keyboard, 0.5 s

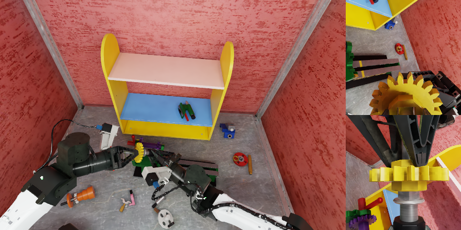R -54 582 323, -77 -5 63, 37 -84 39, 27. L -117 550 305, 81 37 46, 54 -78 -33, 29. Camera 882, 2 75 66, 100 -3 0

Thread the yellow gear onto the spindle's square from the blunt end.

R> x27 L> d1 f1 s4 q1 j1 x29
